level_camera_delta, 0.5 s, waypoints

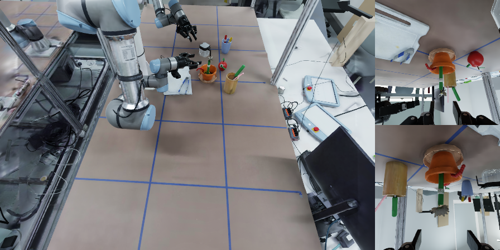R 64 791 1075, 84 21 51, -52 -3 86, 80. L 40 787 1297, 47 42 -77, 86 0 52, 37. Camera 1006, 0 82 57, 100 0 0

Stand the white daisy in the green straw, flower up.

R498499500500500500501 L500500500500500500499
